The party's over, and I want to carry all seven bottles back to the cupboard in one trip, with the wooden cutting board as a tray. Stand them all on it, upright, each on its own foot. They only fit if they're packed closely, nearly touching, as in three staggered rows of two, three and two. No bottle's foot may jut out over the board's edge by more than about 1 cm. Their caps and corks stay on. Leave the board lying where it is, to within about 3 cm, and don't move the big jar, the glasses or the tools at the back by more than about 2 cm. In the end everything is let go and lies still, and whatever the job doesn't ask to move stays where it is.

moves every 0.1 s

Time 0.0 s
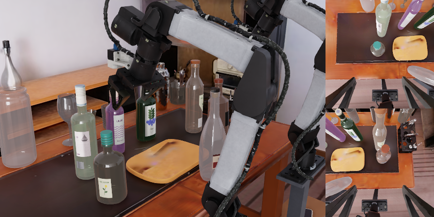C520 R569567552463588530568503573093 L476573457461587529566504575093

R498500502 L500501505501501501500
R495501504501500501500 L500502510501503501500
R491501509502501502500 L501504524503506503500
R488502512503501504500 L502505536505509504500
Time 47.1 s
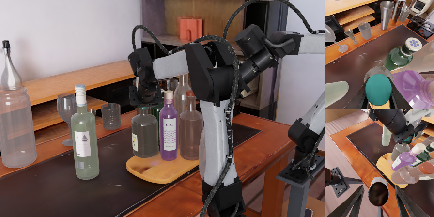C520 R538580488426567491490503599063 L482598531482563576597500523033

R494509499499499500492 L498508501
R497509500499499499495 L499508501
R499510500 L499508501
R500510500 L499512501
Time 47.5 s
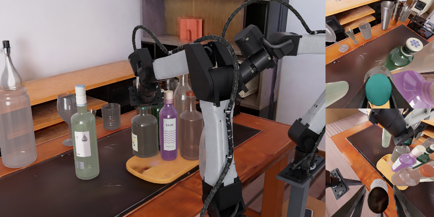C520 R537580488425565491490503599057 L482598531481563575597500524033

R501510500 L499515501
R501511500 L498516501
R501511500 L498514501
R501509500499499498460 L498510502499500500522
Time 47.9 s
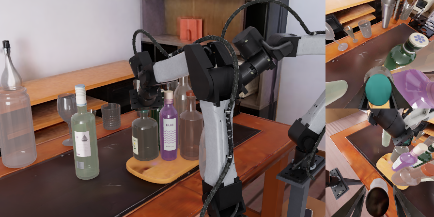C520 R537582488426566490490504599047 L482601530481563575597500524034

R501504499500499499460 L498508502499500500522
R500501499500500500464 L498507502499500500519
R500501500500500500473 L503519495493500496500
R500501500500500500473 L505531490489500494500
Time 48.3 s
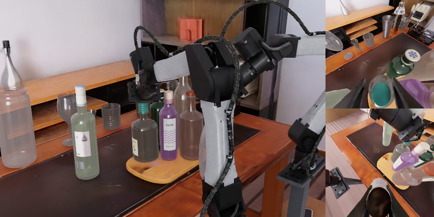C520 R537582488426567490490504599029 L479593534477553582597504525054

R500501500500500500473 L507537488486500492500
R500489500 L508535483486499492500
R500478500 L508533479486499492500
R500464500 L508525468487497493500
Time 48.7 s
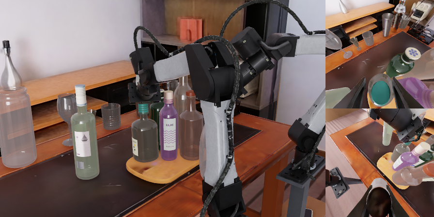C520 R537582488428569490490504599028 L480594533478555580597503525054

R502451500 L507518458489496493500
R501452500500500504490 L505509448490493494500
R498454500499500510490 L500503444491491494500
R494459499499500513490 L499507451490491494500
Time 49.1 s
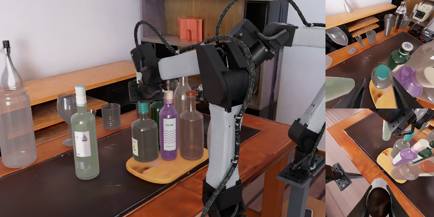C520 R539579488435575490490504599028 L480588523474554580596503529054

R493463499499500513490 L495512452489489493506
R492462499499500513490 L492515452488487492506
R491461500499500514490 L491518454488487492500
R486458500499501514490 L486513456488484492505
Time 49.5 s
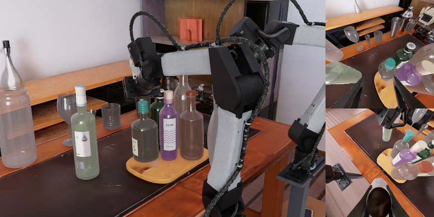C520 R539576488433574490490504599028 L476583513466554577592503539060

R482460500499501512490 L482511458489483492505
R483470501499501509490 L483513463489484492500
R473476501499501505490 L478505466490483493505
R465480502 L475499469491482493505
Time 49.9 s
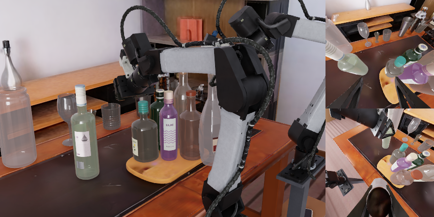C520 R534568488429570490491504599028 L468579505456556570586502552067

R466481502 L478500473492484494500
R463482503499501503490 L474506475491484493500
R463484504499501503490 L473515477489484491500
R463486504499501503490 L472517478489484490500
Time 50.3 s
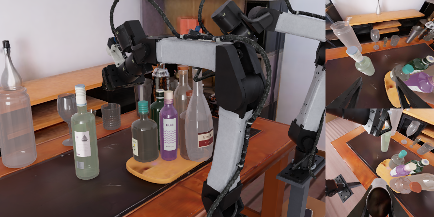C520 R522565489429570491493505600028 L459571501446554565578502563068

R467494507499502503490 L474517479490485491500
R474499509499502503490 L479519480490487491500
R478499510499502504490 L482520482490488491500
R478496509499502505490 L484521483490489491500
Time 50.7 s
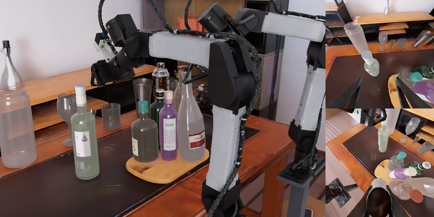C520 R516568493432573493497506600028 L451568499440554559571501570068

R481491506499501507490 L489523484491491491500
R482489505499501507490 L491525485491492491500
R484489504499501507490 L492526487491493491500
R485491505500501507490 L492525489491494492500
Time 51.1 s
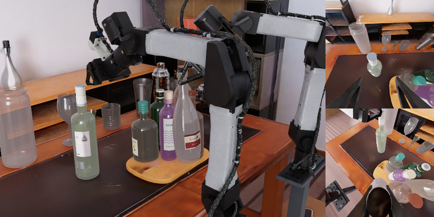C520 R513569494431572495498506600028 L448567498438555556568501574068

R486493506500501506490 L491525489491494492500
R486494506500501506490 L492526488491494492500
R486496506500501505490 L492525488491494492500
R488496503500500505490 L495526488491494492500
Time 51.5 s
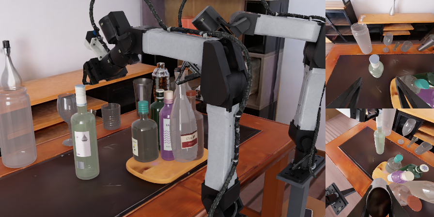C520 R511569496430572496500506600028 L445567498437555555566501575068

R490495502500500505490 L497526488491495492500
R492494500500500505490 L499527488491496492500
R492494500500500505490 L500526489491496492500
R492494500500499504490 L500526489491497492500
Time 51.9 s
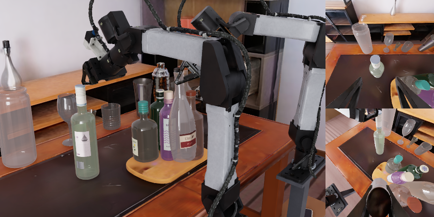C520 R510569496430571496500506600028 L445567497436555554565501576068

R493495500500499504490 L500526489491497492500
R493495500500500504490 L501525490492497492500
R495496500500500503490 L502519491494498494500
R496498500 L503511494496499496500
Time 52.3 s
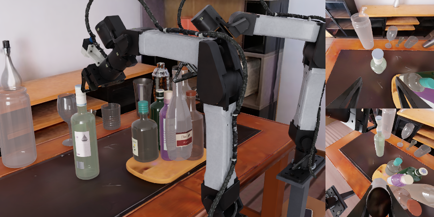C520 R509567496427569496500506600028 L445573495438562548563502578068

L502505496
R500502500 L501502499
R501502500
R501502500
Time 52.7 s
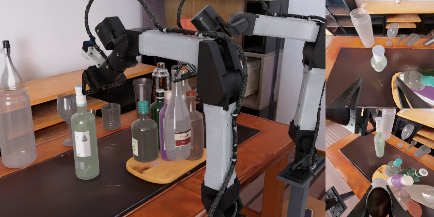C520 R508567496427568496500506600028 L445574494439564547563502578068

L500498501
R501502500 L500498501
L500498501
L500498501
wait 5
R500504501 L495502505
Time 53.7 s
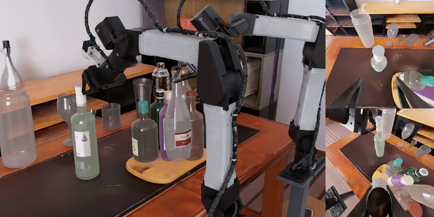C520 R508568496427569496500506600028 L445574494439564547563502578068

R499508502 L490505509
R498514503 L483511515
R496515504500500502490 L479515518
R495512505500499504490 L477516519
